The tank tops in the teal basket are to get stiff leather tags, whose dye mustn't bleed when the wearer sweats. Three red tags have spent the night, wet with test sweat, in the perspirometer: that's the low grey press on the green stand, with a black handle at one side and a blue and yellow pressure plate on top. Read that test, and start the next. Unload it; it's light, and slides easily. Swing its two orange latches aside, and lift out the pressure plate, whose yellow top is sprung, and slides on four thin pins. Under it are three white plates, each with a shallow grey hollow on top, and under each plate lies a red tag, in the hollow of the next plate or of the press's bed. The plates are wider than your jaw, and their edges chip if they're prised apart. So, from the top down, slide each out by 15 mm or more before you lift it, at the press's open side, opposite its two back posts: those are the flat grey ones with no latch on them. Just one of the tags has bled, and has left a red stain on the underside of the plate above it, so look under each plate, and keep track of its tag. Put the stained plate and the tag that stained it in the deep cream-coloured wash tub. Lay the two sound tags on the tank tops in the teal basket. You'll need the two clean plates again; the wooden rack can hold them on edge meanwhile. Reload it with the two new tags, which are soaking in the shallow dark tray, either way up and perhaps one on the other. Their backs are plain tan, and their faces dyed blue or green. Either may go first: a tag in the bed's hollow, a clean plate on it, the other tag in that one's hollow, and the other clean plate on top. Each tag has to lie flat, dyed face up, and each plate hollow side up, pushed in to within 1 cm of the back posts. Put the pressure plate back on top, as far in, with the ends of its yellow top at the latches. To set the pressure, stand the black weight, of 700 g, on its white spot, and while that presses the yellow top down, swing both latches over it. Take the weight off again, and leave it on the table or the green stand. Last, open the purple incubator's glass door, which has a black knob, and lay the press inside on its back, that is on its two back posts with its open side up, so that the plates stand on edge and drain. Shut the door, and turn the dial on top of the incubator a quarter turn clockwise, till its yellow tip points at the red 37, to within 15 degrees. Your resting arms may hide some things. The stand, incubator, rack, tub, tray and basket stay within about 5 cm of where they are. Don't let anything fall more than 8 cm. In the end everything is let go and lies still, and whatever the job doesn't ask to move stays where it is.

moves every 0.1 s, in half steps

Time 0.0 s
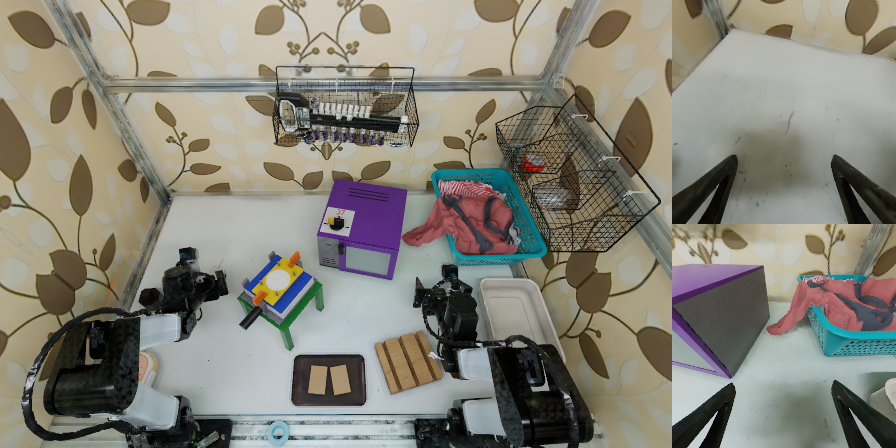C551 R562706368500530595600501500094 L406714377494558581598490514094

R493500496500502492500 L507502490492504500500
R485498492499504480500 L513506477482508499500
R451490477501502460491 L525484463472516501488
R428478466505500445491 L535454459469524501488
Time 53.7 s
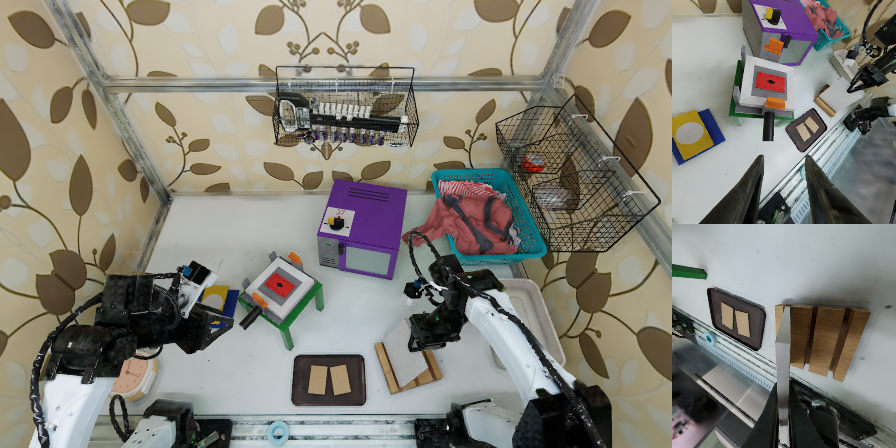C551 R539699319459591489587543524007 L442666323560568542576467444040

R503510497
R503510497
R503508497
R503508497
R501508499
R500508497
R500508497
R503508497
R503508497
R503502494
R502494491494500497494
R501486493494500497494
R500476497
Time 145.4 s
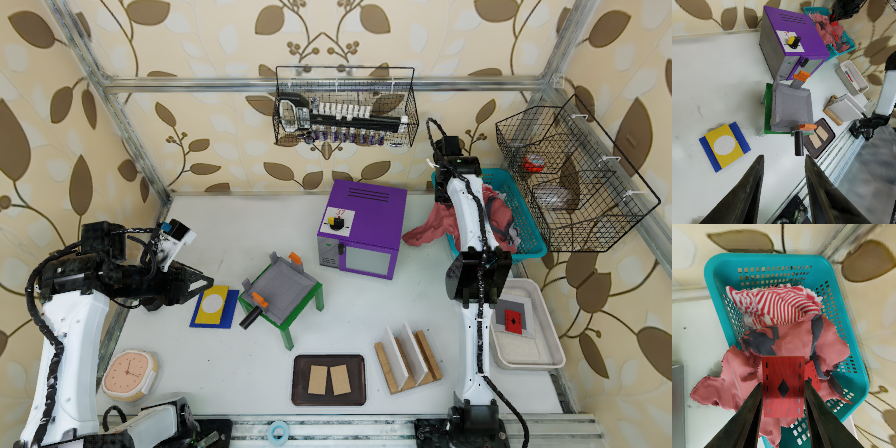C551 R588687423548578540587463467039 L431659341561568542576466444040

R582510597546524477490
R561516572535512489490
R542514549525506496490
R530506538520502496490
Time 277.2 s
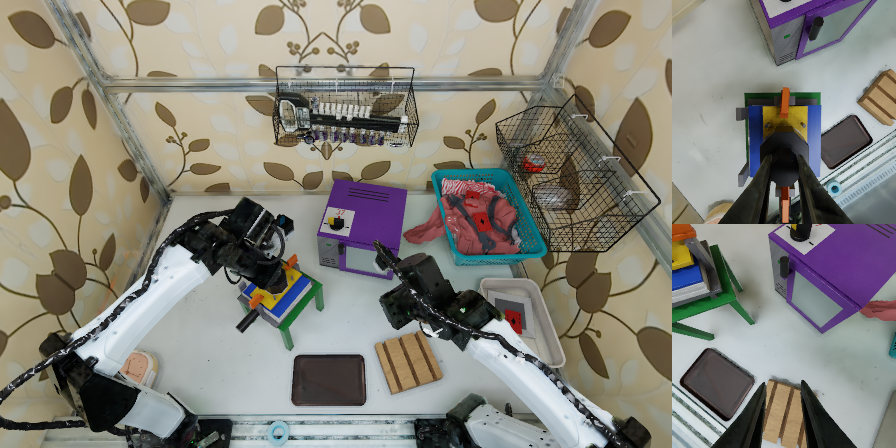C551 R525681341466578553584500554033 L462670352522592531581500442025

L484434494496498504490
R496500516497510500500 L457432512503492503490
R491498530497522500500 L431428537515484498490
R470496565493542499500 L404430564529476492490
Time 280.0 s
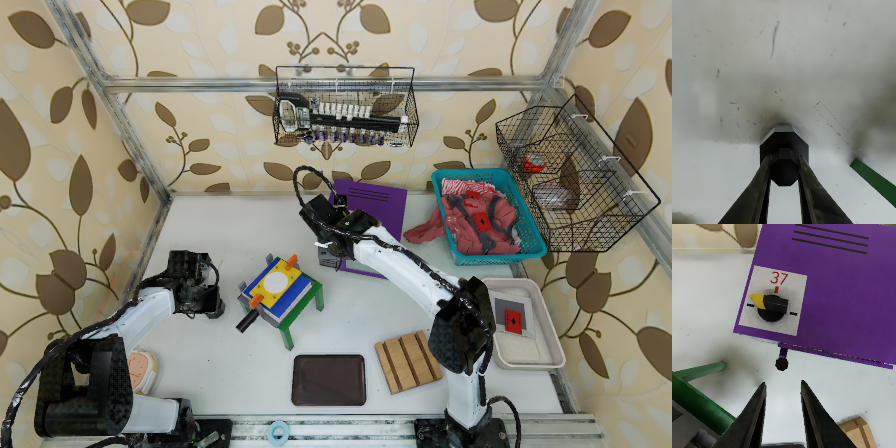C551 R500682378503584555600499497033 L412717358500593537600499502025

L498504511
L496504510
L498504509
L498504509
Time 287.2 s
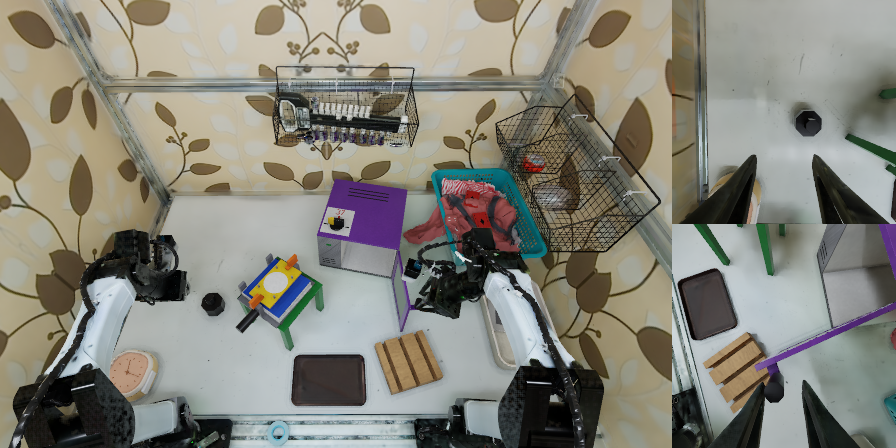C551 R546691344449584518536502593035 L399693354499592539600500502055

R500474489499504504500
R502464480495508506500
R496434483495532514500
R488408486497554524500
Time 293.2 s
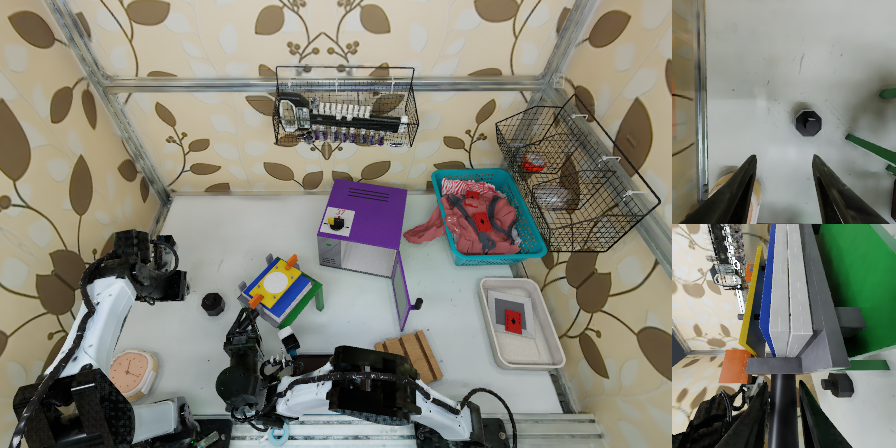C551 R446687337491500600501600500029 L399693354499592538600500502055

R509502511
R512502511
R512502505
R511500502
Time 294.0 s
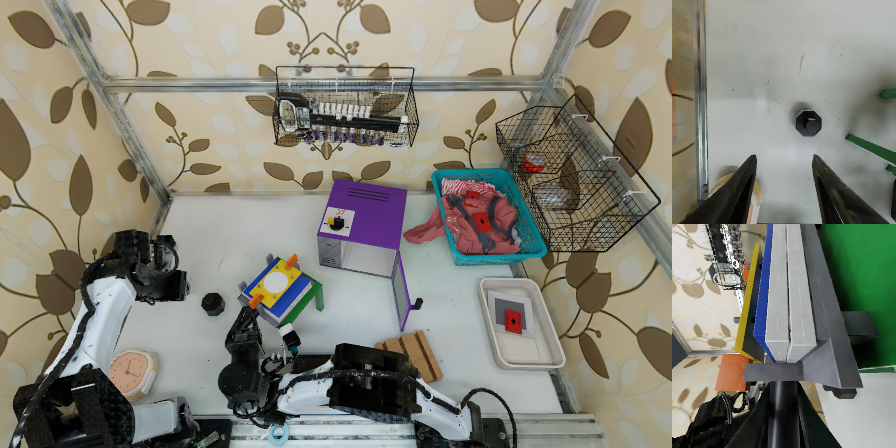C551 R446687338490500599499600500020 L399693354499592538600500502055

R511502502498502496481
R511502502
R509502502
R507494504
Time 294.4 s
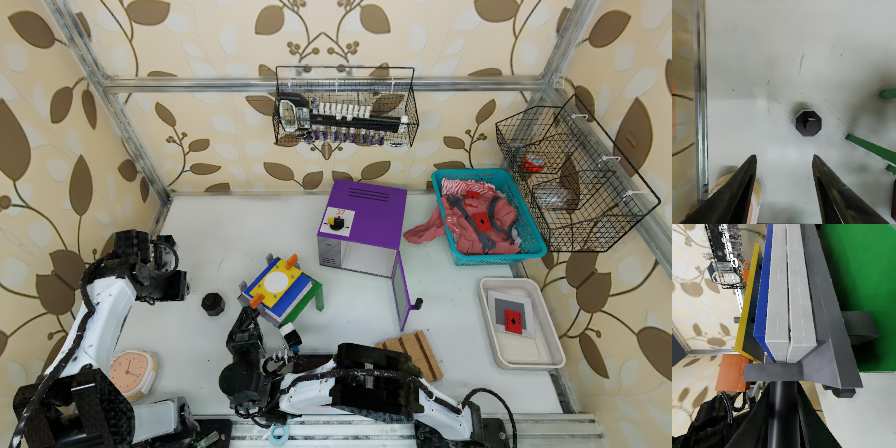C551 R447687338489500599500600500020 L399693354499592538600500502055

R507486504500504494490
R506478503500504497490
R506472503
R506472503
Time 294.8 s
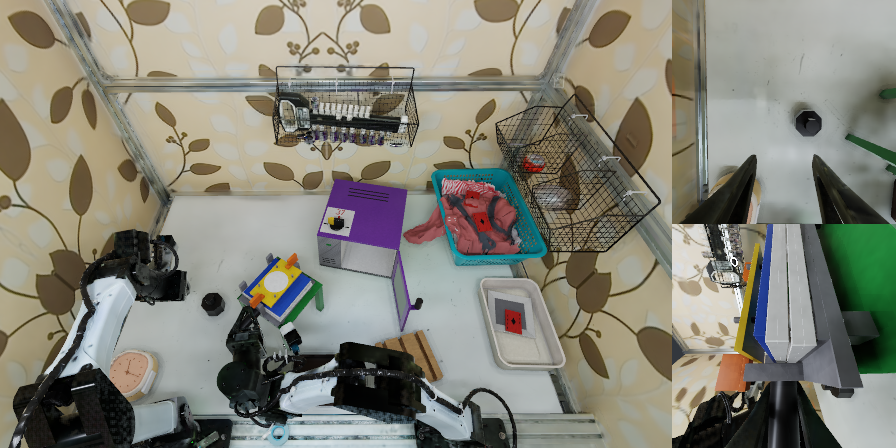C551 R447686338489501599501600499020 L399693354499592538600500502055

R506474503
R506474503
R506474503
R504474501
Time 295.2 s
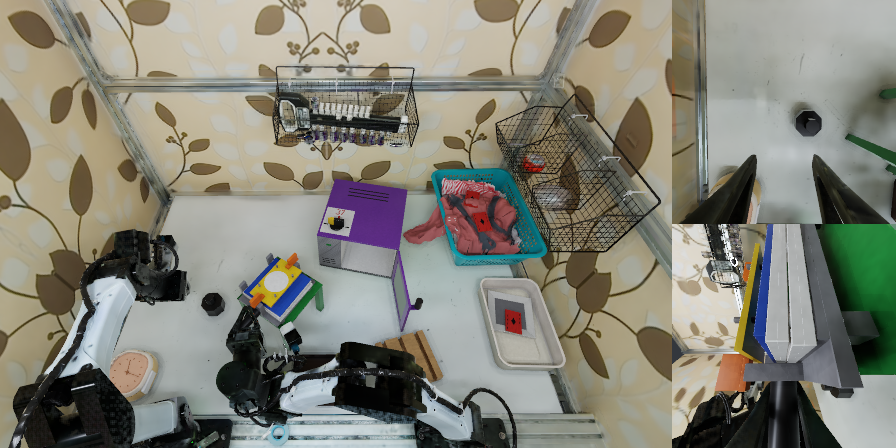C551 R447686338489502599502600499020 L399693354499592538600500502055

R504474501
R504474501
R504474501
R500476500
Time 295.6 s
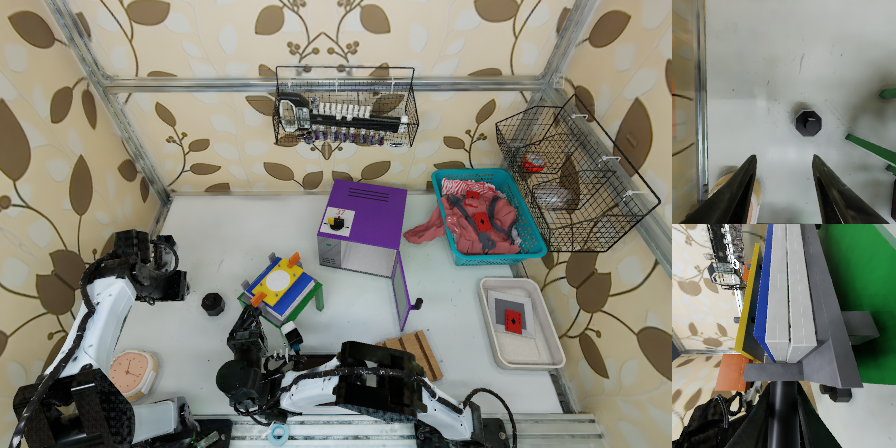C551 R448686339491502600505600499020 L399693354499592538600500502055

R497476497502500507490
R494478497502498510490
R493478496502498510490
R491478498502498513490
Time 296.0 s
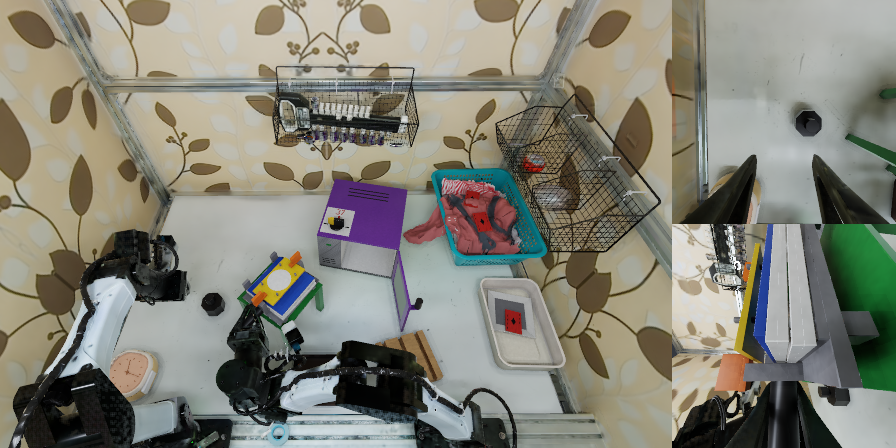C551 R449686339492502600507600499020 L399693354499592538600500502055

R491478498502496513490
R493484496500496511490
R496490496502496507490
R494494497
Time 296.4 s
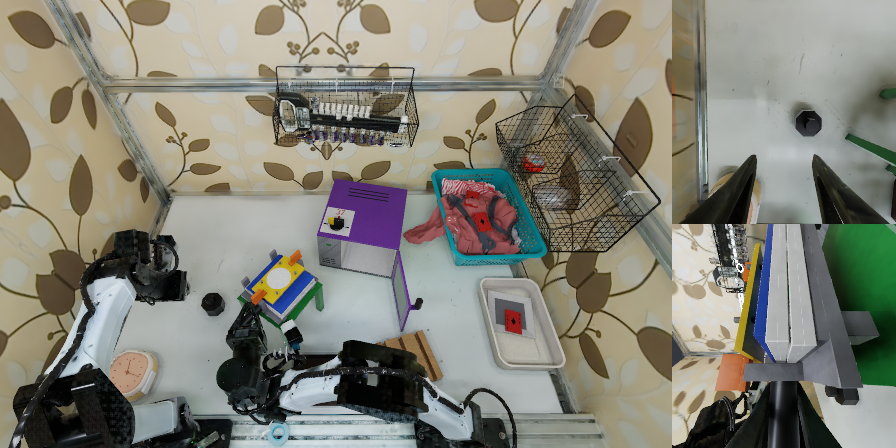C551 R449683339492501600502600500020 L399693354499592538600500502055

R496500499
R497504500
R497506500
R497506500
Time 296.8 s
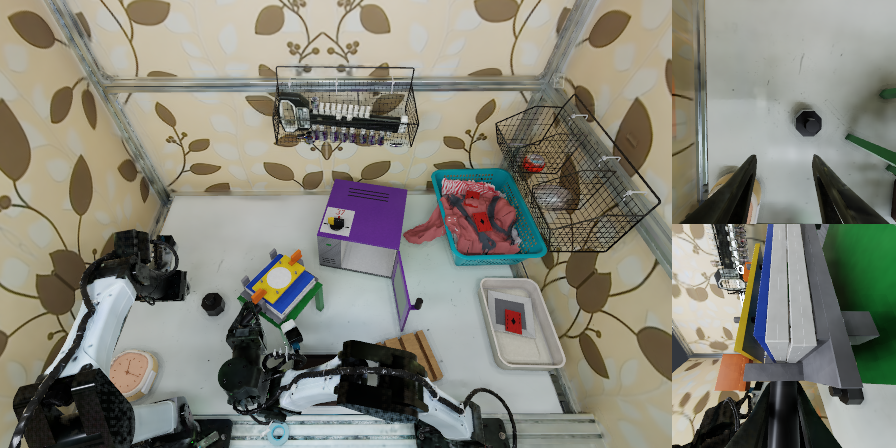C551 R449683339492500600500600500020 L399693354499592538600500502055

R497506500
R497508500
R499506499
R499506499
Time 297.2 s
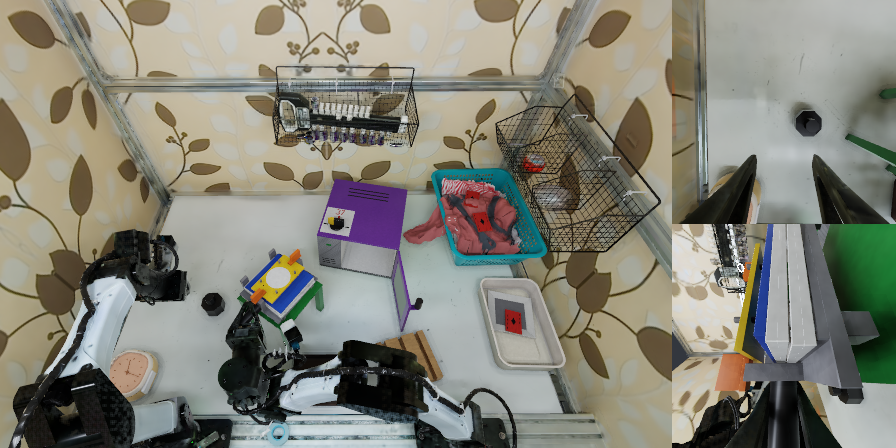C551 R448683339491500600500600500020 L399693354499592538600500502055

R500506500
R500506500
R500506500
R503496500498500493490
R503484500498502487490
R541474497496502463490
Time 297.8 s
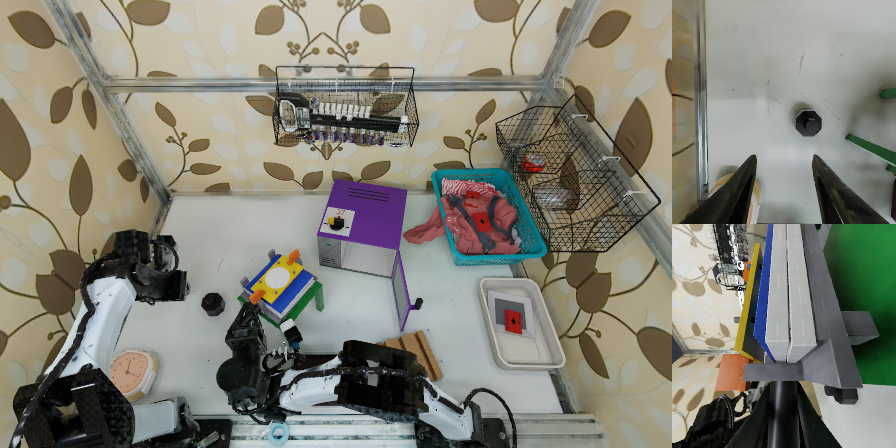C551 R448683339491501600506600499020 L399693354499592538600500502055

R576460494493502445490
R617454491491504432490
R637462490491506424490
R644490488491504418490
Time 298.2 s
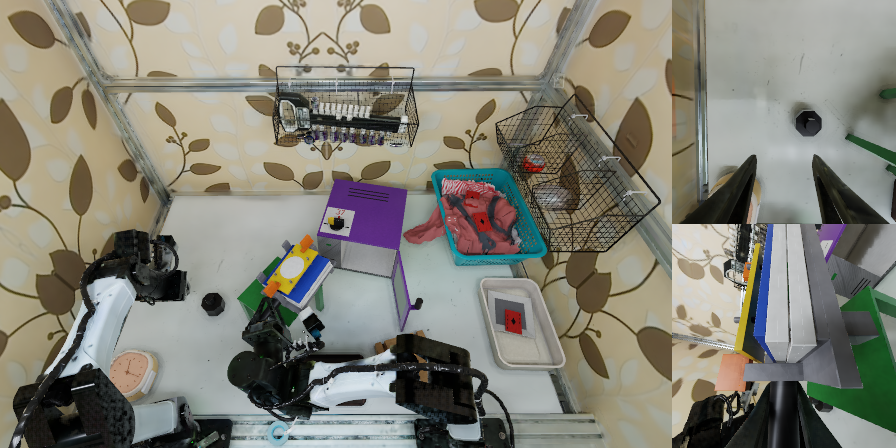C551 R463673337489508599534594497020 L399693354499592538600500502055

R645516489489504411490
R644542494485502410490
R641552497482500410490
R637572498476498416490
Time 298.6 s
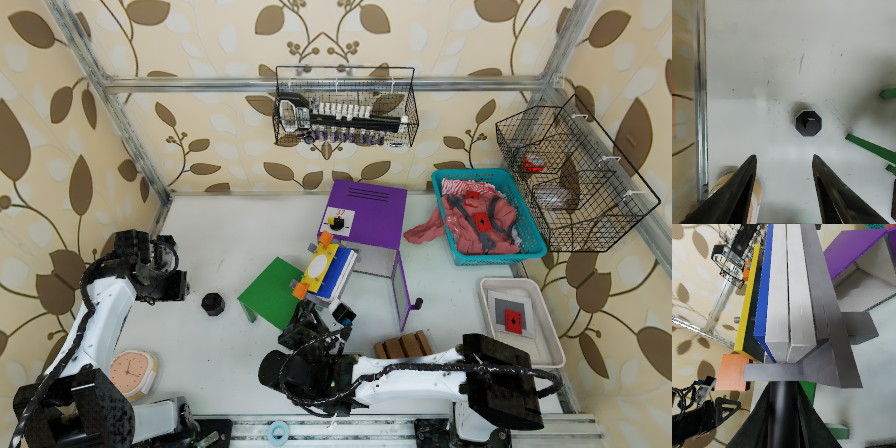C551 R482676336489521597567573492020 L399693354499592538600500502055

R633584500472498421490
R620598502471498425490
R612604505469500428490
R597604510471502430490
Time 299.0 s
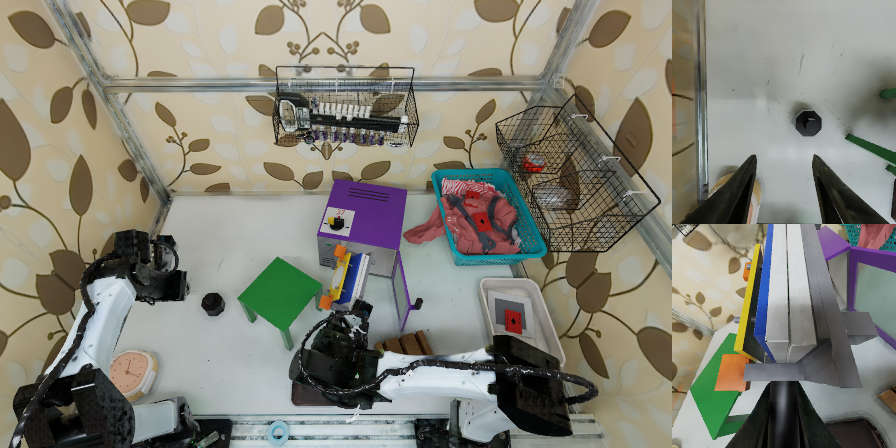C551 R498692335494544589589544485020 L399693354499592538600500502055

R586598513473504435490
R570580515480504441490
R560572517486506447490
R550548516497508459490
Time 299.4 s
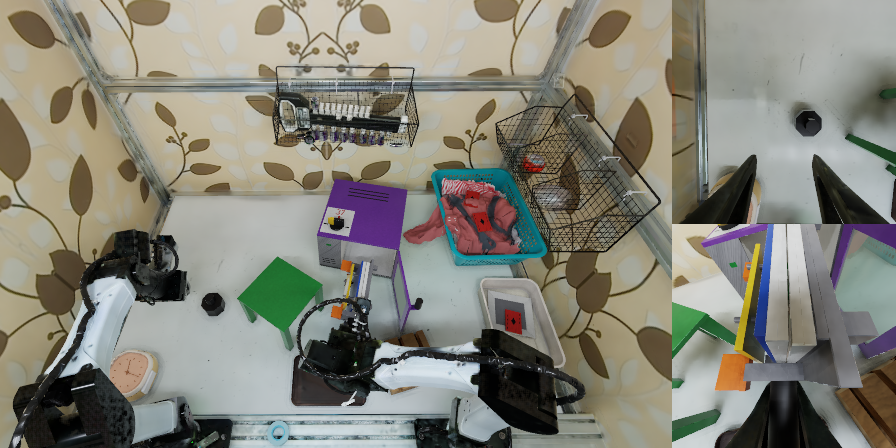C551 R505705336503561579597518482020 L399693354499592538600500502055

R543528518507510469490
R536508517515510478490
R533498517518510484490
R530494517519512485490
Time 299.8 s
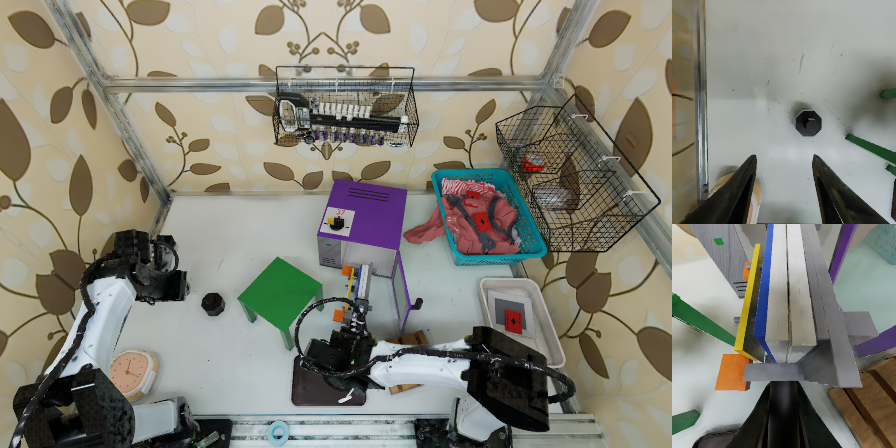C551 R507709336506564577598512483020 L399693354499592538600500502055

R529492519519512488490
R528490520519512488490
R528490520519512488490
R526488519521512489490
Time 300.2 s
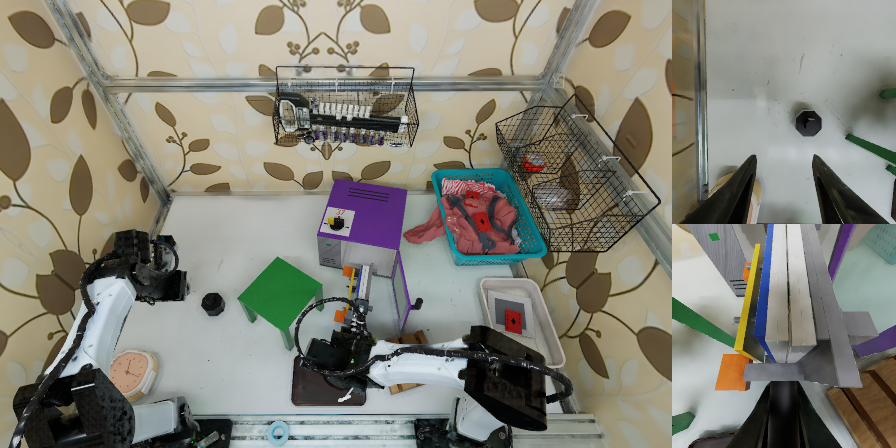C551 R507710336507564576598510482020 L399693354499592538600500502055

R525484517521512489490
R522478517521510492490
R518474516521508492490
R513474515520506493490
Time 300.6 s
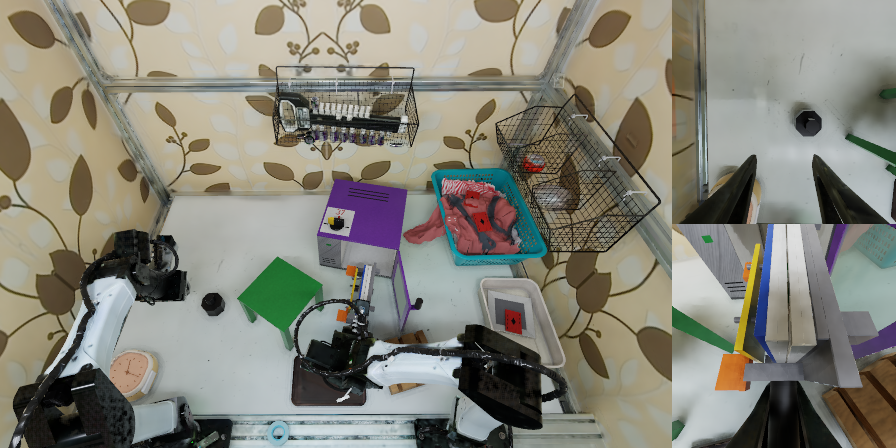C551 R509710337511561578598509480020 L399693354499592538600500502055

R513478512515506495490
R509484508511504497490
R506488505508502497490
R503494503
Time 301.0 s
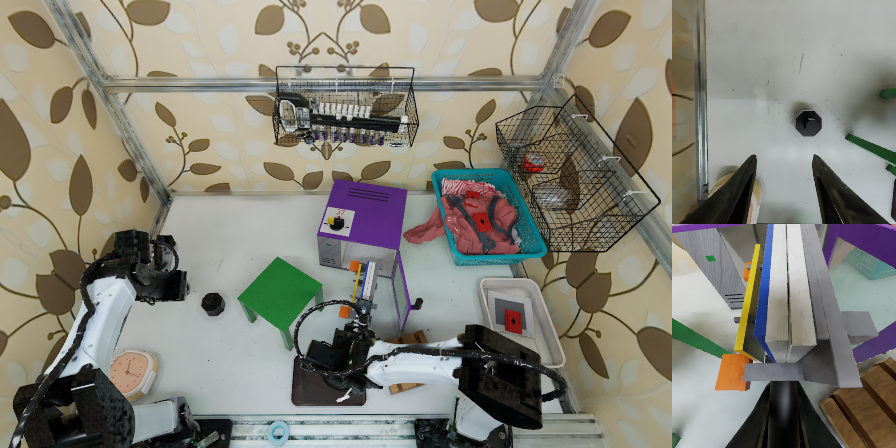C551 R510708338514557581597508478020 L399693354499592538600500502055

hold
hold
hold
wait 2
R493508510501498501490
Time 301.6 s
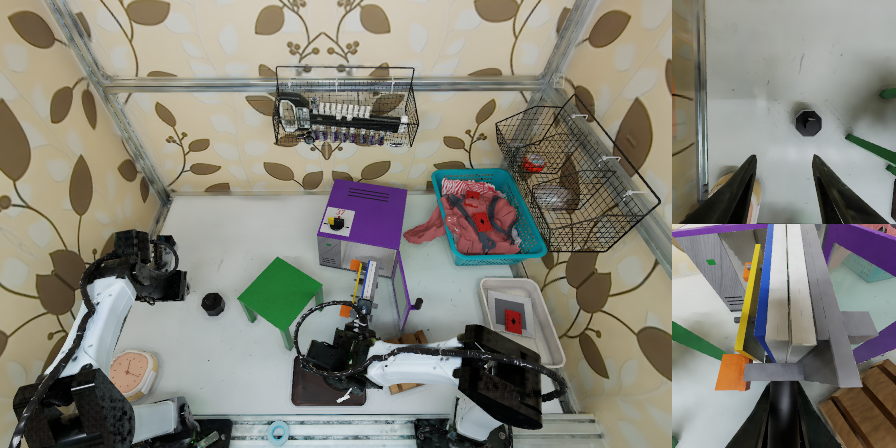C551 R511708338514556582597508478020 L399693354499592538600500502055

R487512523504496504490
R487522535506496505490
R491528543506496503490
R493522543504496501490
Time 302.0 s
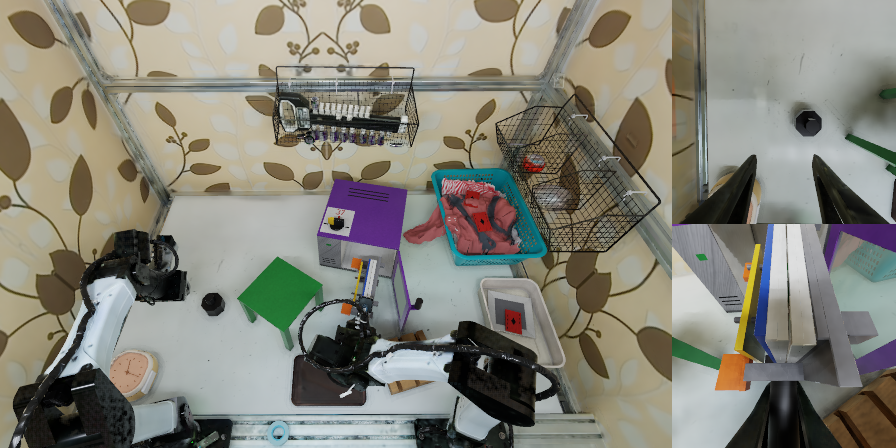C551 R512712343515554583597507478020 L399693354499592538600500502055

R492512541
R490504540500494503490
R489502536499494504490
R487510532486492506490
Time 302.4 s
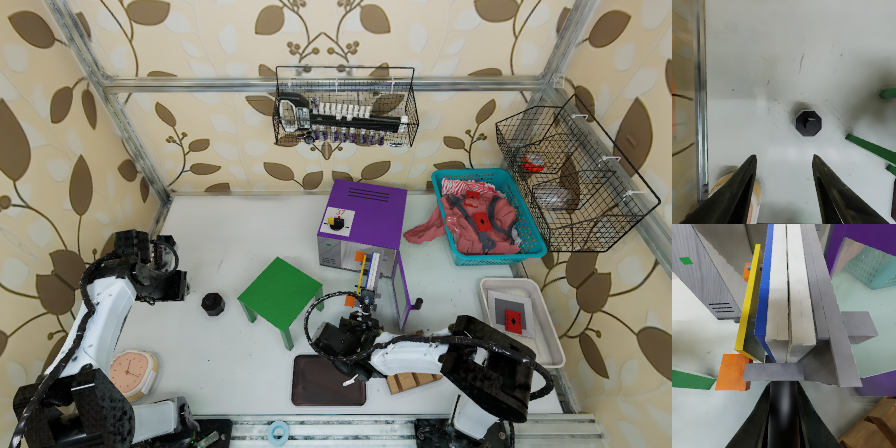C551 R514713349517553583597505477020 L399693354499592538600500502055

R487518526475490510490
R483512536472490513490
R475500545475488515490
R473488565480488519490
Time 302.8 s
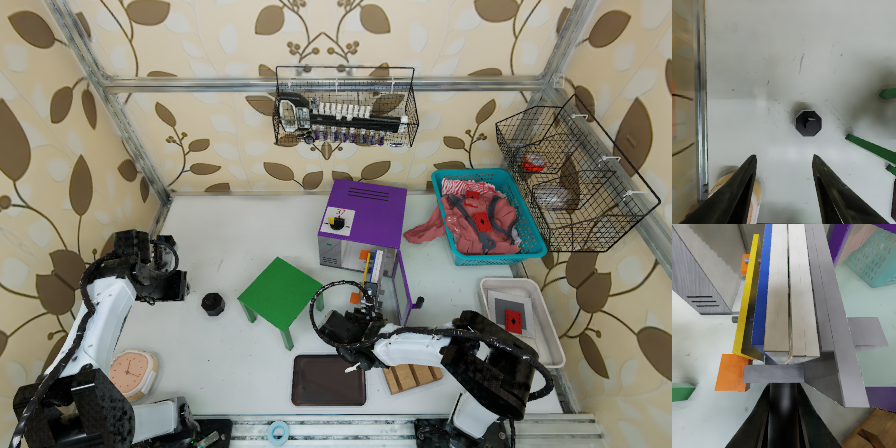C551 R518715352520560578597500476020 L399693354499592538600500502055

R471480582484488521490
R470476589491488522490
R458482584494484522490
R463484585494484522490
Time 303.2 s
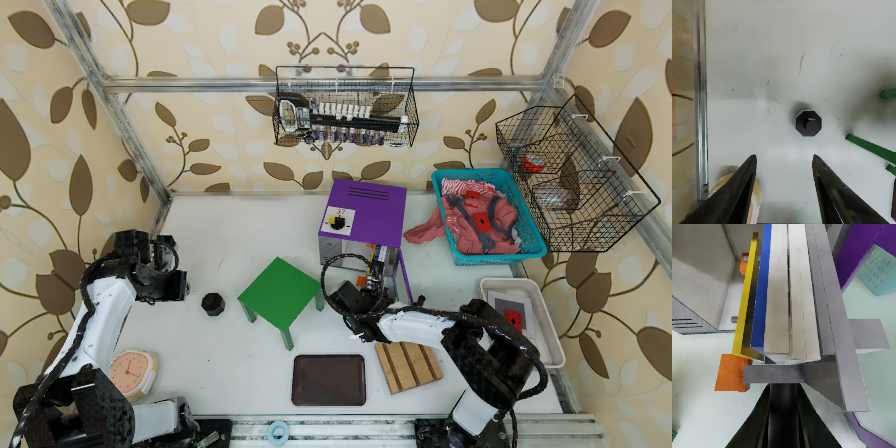C551 R523714363522565573596498473020 L399693354499592538600500502055

R464482589494486522490
R463484582496488516490
R462488571499490507490
R456492552500490506490
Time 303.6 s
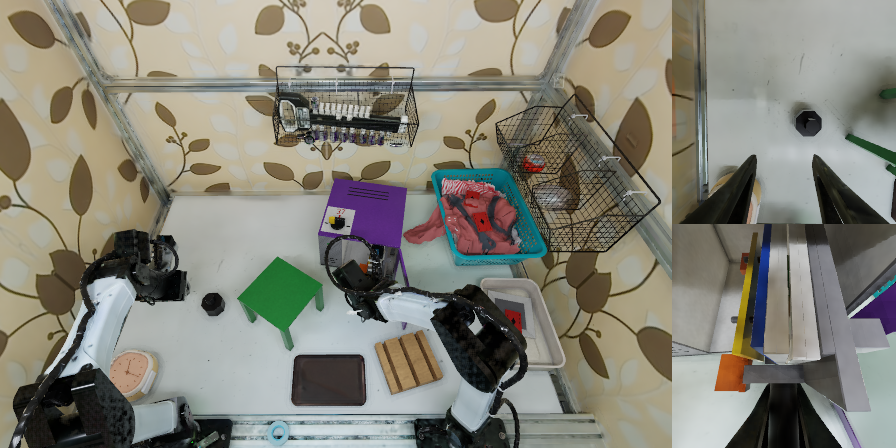C551 R524715373524567570596494473020 L399693354499592538600500502055

R454492539502490510490
R456492530502490515490
R456492530504492520490
R456492530504492520490
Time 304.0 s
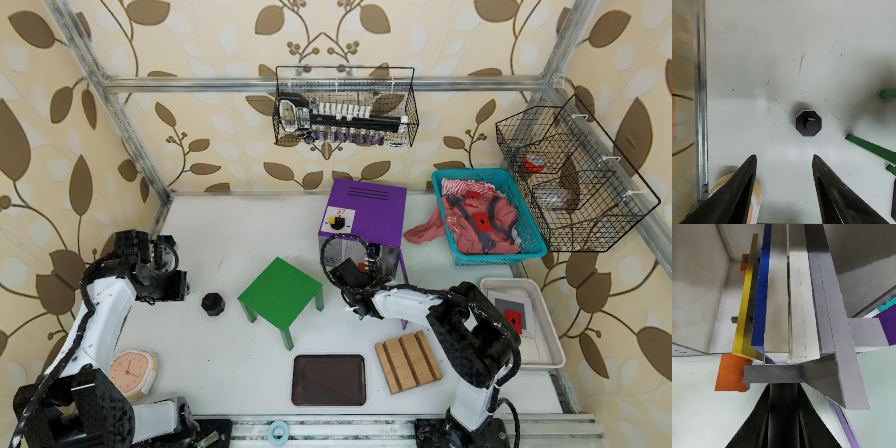C551 R523715374526567570596491473020 L399693354499592538600500502055

R456492530504492520490
R456492530505492521490
R459492530505492521490
R459492530505492521490
R457492529505492521490
R457492529505492521490
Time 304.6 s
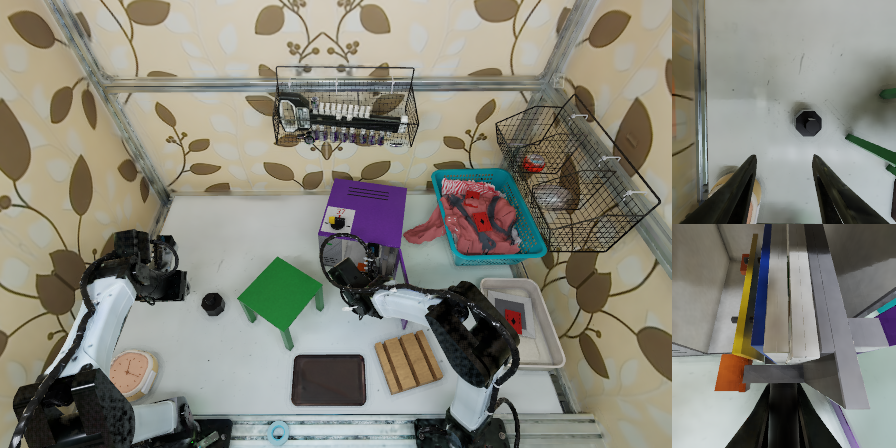C551 R523714374526567570596490473020 L399693354499592538600500502055

R459492530505492521490
R459492530504492522490
R457492529504490522490
R459492530504492522490
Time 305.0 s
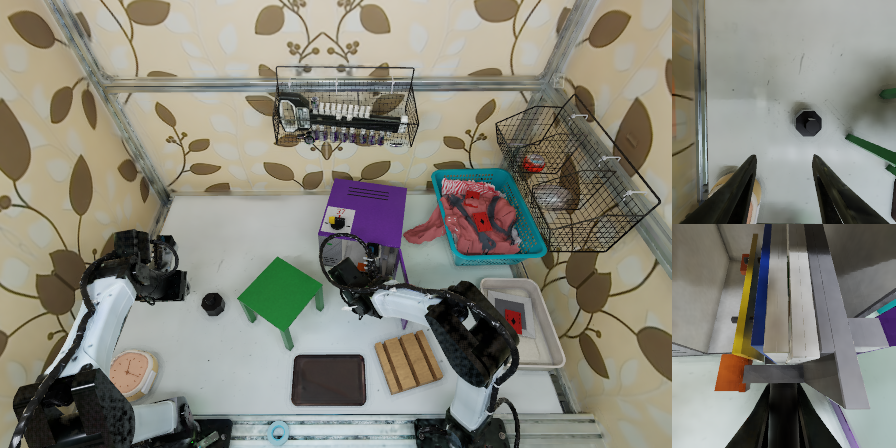C551 R523714374527567569596489474020 L399693354499592538600500502055

R459494530505492524490
R500500500500500500490
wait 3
R492500500498498509490
R484498499496494516490
R479494497497492524490
R473490494494490533490
R467486494495488538490
R463484493493486543490
R461482492496486540490
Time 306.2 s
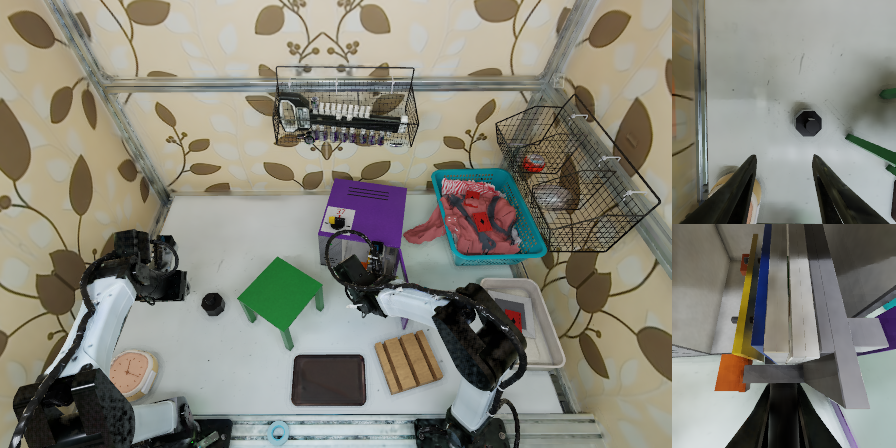C551 R524714374522570568596496474020 L399693354499592538600500502055

R461480492497488538490
R460482493499488531490
R460484496498488528490
R462484497500490527490
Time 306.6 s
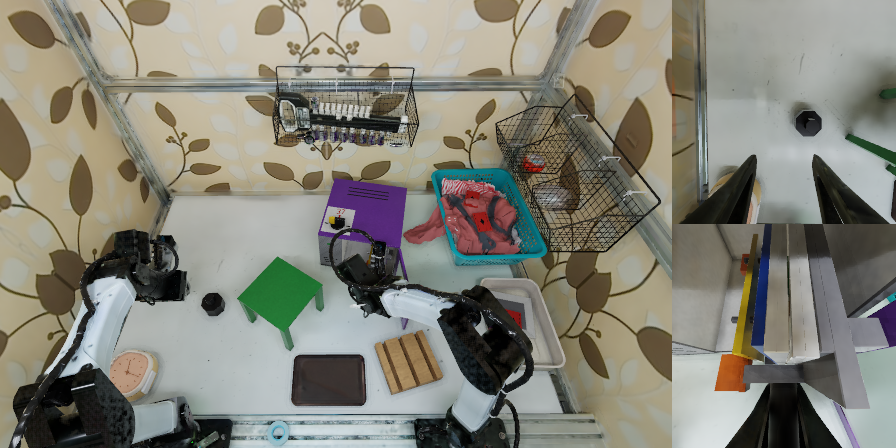C551 R524713373518571568597499474020 L399693354499592538600500502055

R462484497501490525490
R462484497500488524490
R466486499501490523490
R470488500501492520490
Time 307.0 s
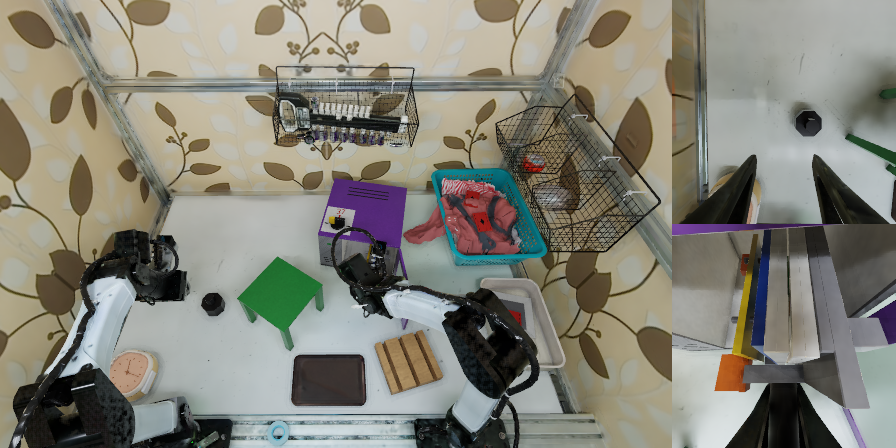C551 R522712373512573568597505477020 L399693354499592538600500502055

R476492502501494514490
R483494504500496508490
R492496503
R494498503
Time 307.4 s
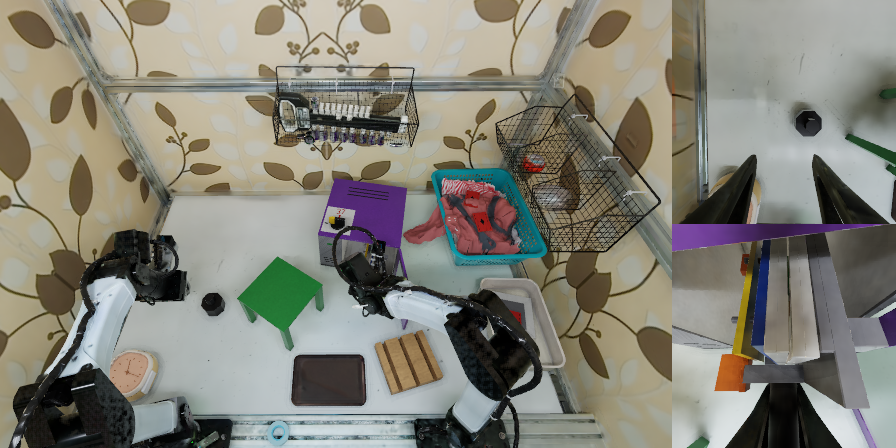C551 R520712373508573568597510478020 L399693354499592538600500502055

R496498502
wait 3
R500498511501498499490
R502496518
R505496527503496497490
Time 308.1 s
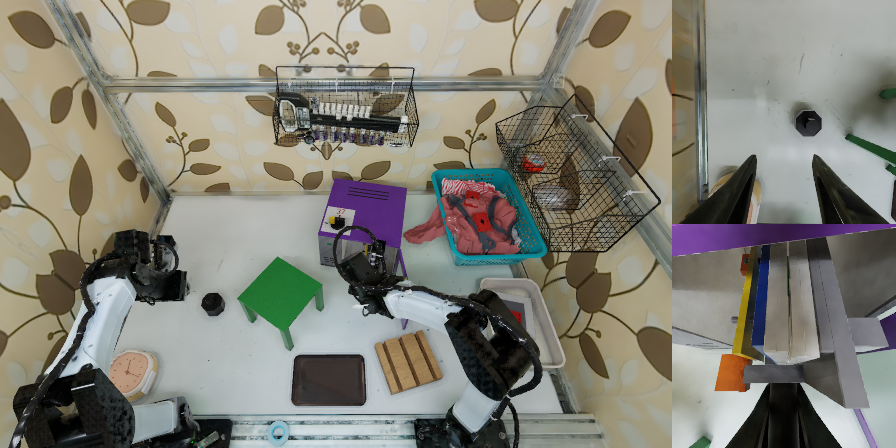C551 R520712373507573568597511479020 L399693354499592538600500502055

R510496534501498496490
R507502531499498486490
R504510528499500477490
R495518520498500476490
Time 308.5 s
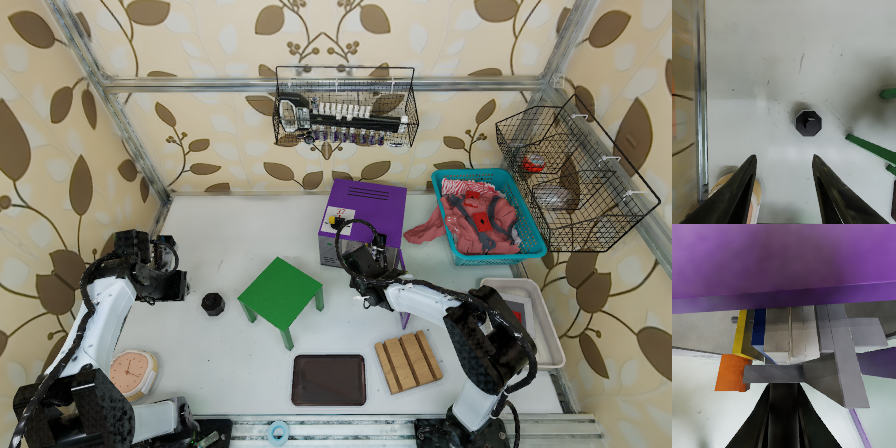C551 R520711377507573568597510479020 L399693354499592538600500502055

R496522513496500475490
R502516507499502477490
R507512504499502480490
R510512501499502483490
